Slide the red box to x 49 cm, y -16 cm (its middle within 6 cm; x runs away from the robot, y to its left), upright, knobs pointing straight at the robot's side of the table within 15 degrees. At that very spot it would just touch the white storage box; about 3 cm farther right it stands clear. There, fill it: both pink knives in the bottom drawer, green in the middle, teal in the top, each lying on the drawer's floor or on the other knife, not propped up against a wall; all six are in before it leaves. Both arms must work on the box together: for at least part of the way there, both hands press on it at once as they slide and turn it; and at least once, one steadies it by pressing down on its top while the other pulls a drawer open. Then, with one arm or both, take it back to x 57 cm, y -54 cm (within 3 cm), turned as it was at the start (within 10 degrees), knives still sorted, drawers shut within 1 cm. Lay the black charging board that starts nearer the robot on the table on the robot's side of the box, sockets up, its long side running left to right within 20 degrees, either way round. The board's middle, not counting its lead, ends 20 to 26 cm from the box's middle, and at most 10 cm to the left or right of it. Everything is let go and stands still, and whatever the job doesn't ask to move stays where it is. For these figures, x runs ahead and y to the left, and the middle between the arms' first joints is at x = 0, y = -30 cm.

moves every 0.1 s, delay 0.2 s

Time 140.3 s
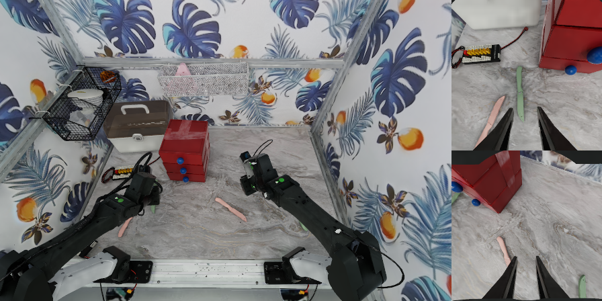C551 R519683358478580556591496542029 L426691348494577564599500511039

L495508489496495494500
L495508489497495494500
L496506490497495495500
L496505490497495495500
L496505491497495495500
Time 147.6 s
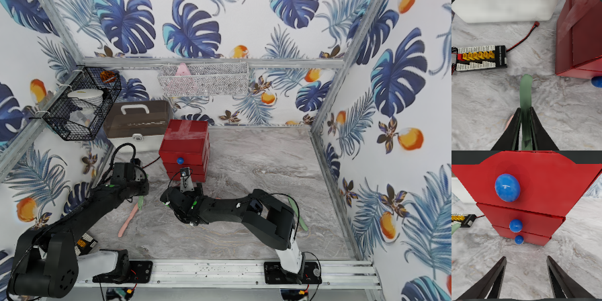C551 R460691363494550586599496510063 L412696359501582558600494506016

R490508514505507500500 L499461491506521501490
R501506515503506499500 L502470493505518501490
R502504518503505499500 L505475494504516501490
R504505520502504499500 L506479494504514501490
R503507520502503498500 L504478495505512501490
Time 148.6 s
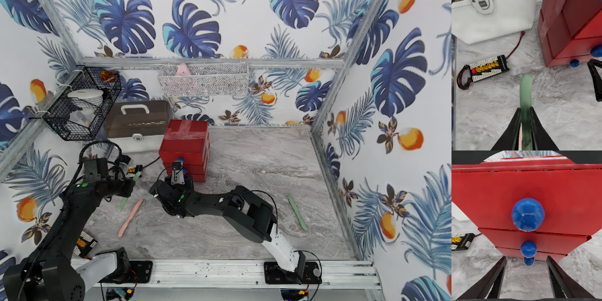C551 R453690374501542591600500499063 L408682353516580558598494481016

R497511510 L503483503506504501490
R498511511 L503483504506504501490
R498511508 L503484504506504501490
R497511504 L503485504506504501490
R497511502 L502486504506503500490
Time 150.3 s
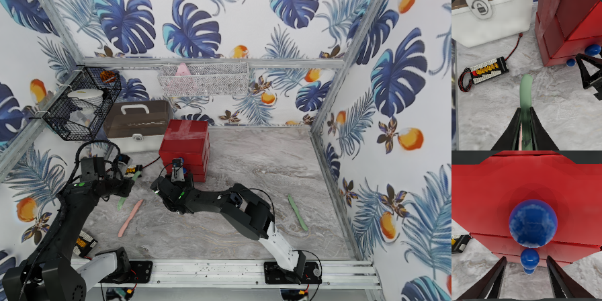C551 R453692378501542591600498499063 L408680353518579559597495477016

L501498503
R500502500 L501499503
L501499503
L500499503
L500499503
L500499503
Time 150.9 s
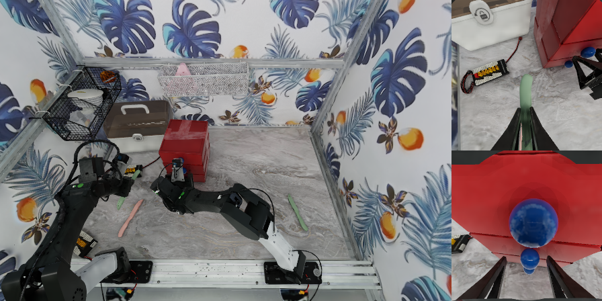C551 R453692378501542591600498499063 L408679352518578560597495477016

L501499503
L501499503
L500499503
L500499503
R501500502500500500460 L500499503
R502500503500500500460 L501499503
R501500503500500500460 L500499503
R499500501500499501472 L500499503
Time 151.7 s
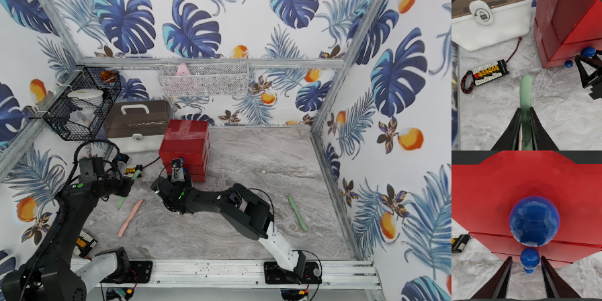C551 R453692378501543590600498500045 L408679353518578560597495477016

R499500501500499501472 L500499503
R499500501500499501472 L500499503
R499500498 L500499503
R498500496 L500499503
R497501481 L500499503
R498501467 L500499503
R499501469 L500499503
R499501458 L500499502
R499501452
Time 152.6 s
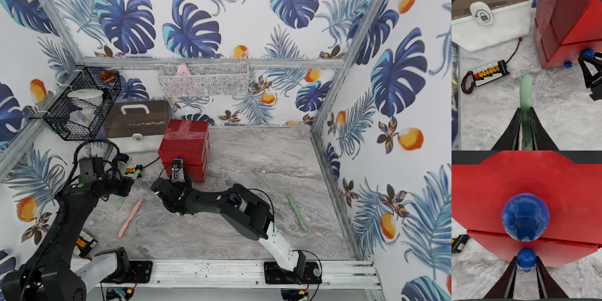C551 R453692376502542591600498499028 L408678353518577561597496476016

R500501458
R500501454
R500501452
R501501460
R502501458
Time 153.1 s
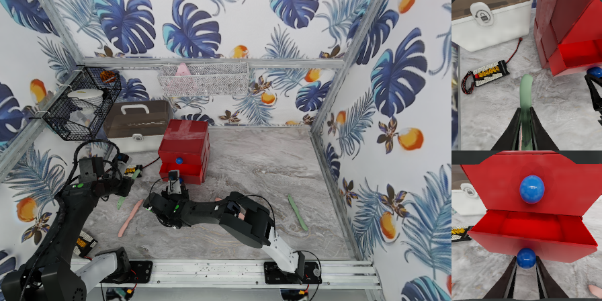C551 R452692365503541591600498498028 L408678353518577561597496476016

R502501460
R502501460497499500490
R503501469497499500490
R504501473497499500490
R504501476497499500490
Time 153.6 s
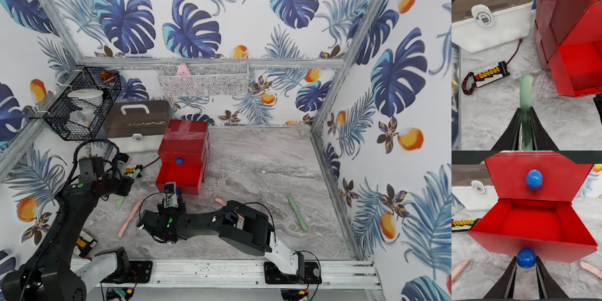C551 R450692351503540592600498498028 L408678353518577561597496476016

R504501477497499500490
R504501478497499500490
R504501480
R504501482
R504501483
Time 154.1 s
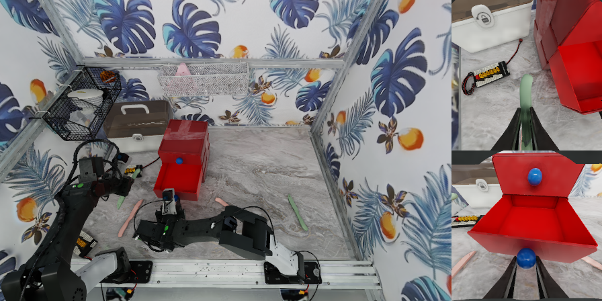C551 R450692345502540592600498499028 L408678353518577561597496476016

R504501483
R504501485
R504500488
R504500491
R503500493
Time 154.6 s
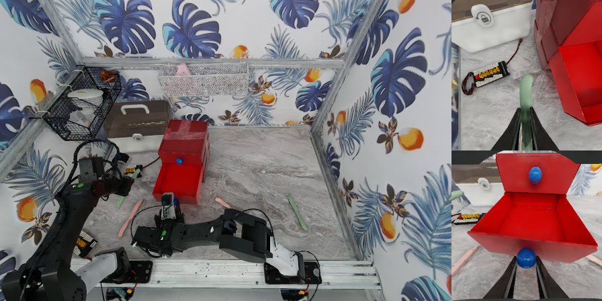C551 R450692341502541591600498499028 L408678353518577561597496476016

R504501494
R504501494
R503501494
R503501494
R503501494
R504501494
R503501494
R503500495
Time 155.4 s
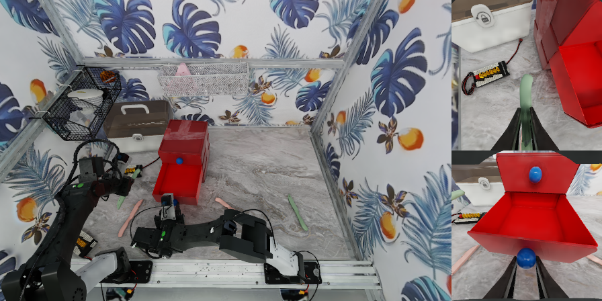C551 R450692340502541591600497499028 L408678353518577561597496476016

R503500496
R503500496
R503500496
R503500496
R503500496
R503500496
R503500497
R503500498
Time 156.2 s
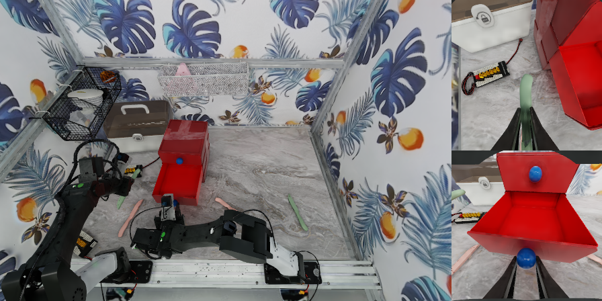C551 R450692340502541591600498499028 L408678353518577561597496476016

R502500499
R502500499
R502500499
R502500499
R502500500
R502500500
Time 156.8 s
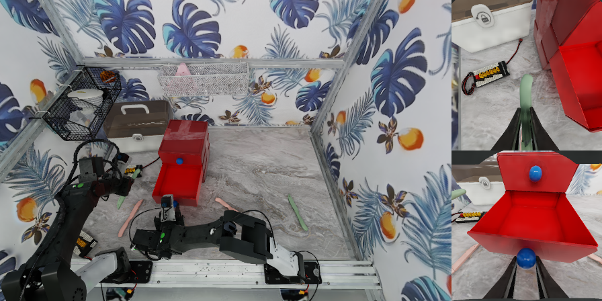C551 R450692339501541591600498499028 L408678353518577561597496476016

R502500500
R502500500
R502500500
R502500500
R502500500499500501516 L504496501499508501490
R502500500499500501516 L508492502498515501490
R502500500499500500515 L513488502497522502490
R503496502 L515489499496525502490
R503481497 L516491495495526502490
R502467492503501499500 L516493492495527502490
R513462485502500499500 L518494491494527502490
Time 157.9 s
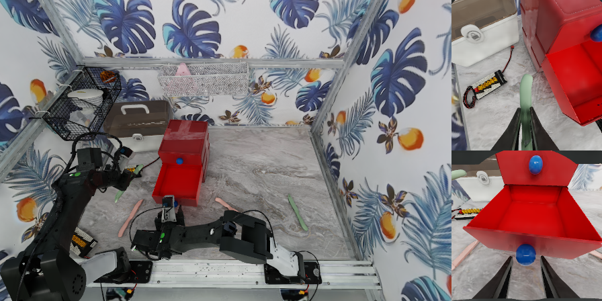C551 R450695338501545589600498500043 L411672357528578557591498458016

R524461481501499500500 L519495490494527501490
R526472487 L515499489494520500490
R534485490500499498500 L516501487495516500490
R537498491499499497500 L518501487495515500490
R544503487498498496500 L521499489495515500490
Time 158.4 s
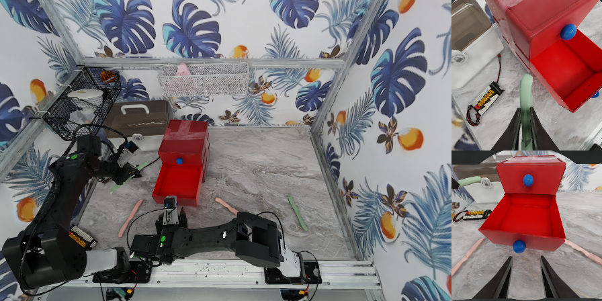C551 R454685332499548588600499501043 L415668358539580546577500436016

R530498490 L517500491495512499490
R529495491500498499500 L520502490495509499490
R532497491500499499500 L524503489495508499490
R541500489499498498500 L530503490495508499490
R530497492 L521503491496505499490
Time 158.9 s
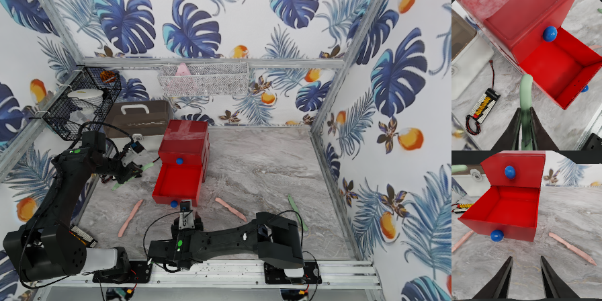C551 R467686327499553585600498502043 L419667357543581539568500426016

R531497495499498499500 L523504492496501499490
R534500497499498498500 L527506492496499499490
R543503496498497497500 L535507492496498500490
R545502499498497497500 L533508492497497500490
R544502501498497498500 L529508494497495501490
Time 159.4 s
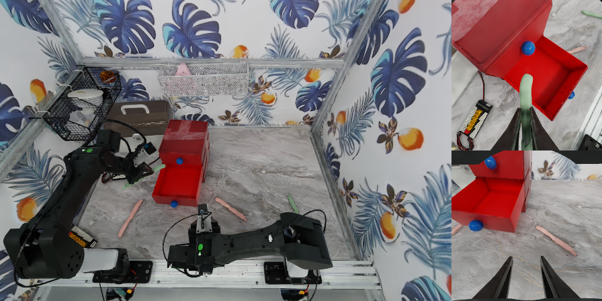C551 R483688323498558581600497504043 L433666355548581533559498419016

R544504503498496497500 L527507496498494501490
R530503505500497496500 L517507497498494501490
R530503507500496495500 L513509499499494501490
R532504508500496495500 L512510500499495501490
R543506509499495494500 L515511501499495502490
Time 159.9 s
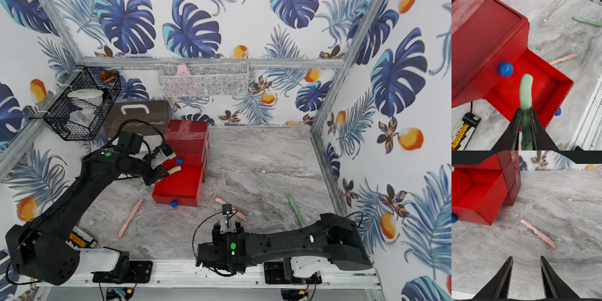C551 R500689321496564577600499506043 L446667354549581532558496419016

R531502507500496495500 L512510500499497502490
R530503507500495494500 L509513503498496502490
R533506507499495492500 L508516505498496502490
R543509508498494492500 L511518505497497502490
R532505507500495493500 L508516503498497502490
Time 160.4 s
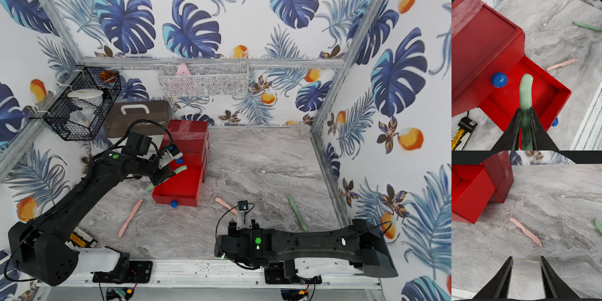C551 R513691322494568573600501507043 L452667355549580533560497420016

R531506506500493492500 L506515503498497502490
R534507506499493491500 L505514503498497502490
R543510507498493491500 L507515503498497503490
R532505505500493492500 L504515502498497503490
R529507504499491491500 L503512502499497503490
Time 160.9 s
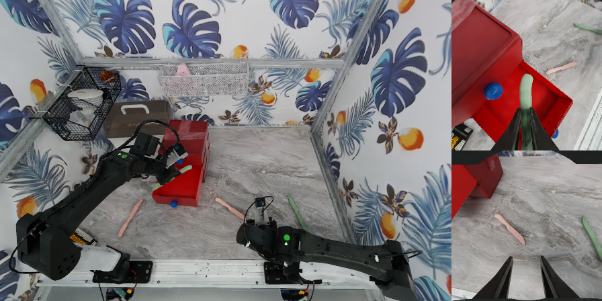C551 R528693324494572569600502508043 L457670356549580533560496420016

R531510504497489489500 L502511503499497502490
R540510506497491491500 L503512503499498502490
R526507503499488491500 L502512502498498502490
R520509501497483490500 L500511501499498502490
R519510502496480491500 L499509500499498502490
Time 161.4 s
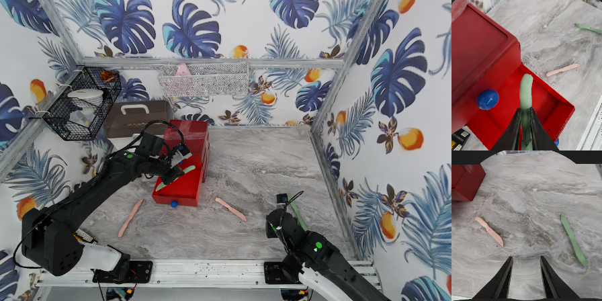C551 R546694326498575567600503501043 L459671358549581533560496420016

R532508506497484492500 L500509500499498502490
R516505506500480493500 L499510499499498503490
R511504507500475494500 L499510499498498503490
R514502509501474495500 L498510499498498503490
R529501511501481494500 L497510499498498503490
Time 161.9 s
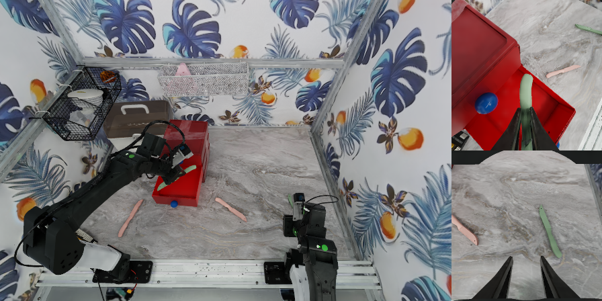C551 R561698325501581558600499499043 L460671358549580533561496421016

R522496512504480493500 L497509499499498503490
R518491514506479491500 L497508499499498502490
R520490514507483490500 L497508499499498502490
R524492513506487491500 L498508498499498502490
R523494512506489491500 L497508498499498502490
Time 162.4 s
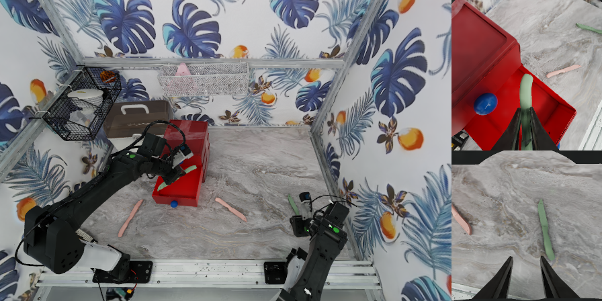C551 R569702325492585551599503510043 L460672358549581533561496421016

R520494511506490491500 L497508498498499502490
R517493510506491491500 L497509498498499503490
R517493510505492492500 L497508498498499503490
R517494509504493493500 L497508498498499503490
R517495509504493493500 L497508498499499502490
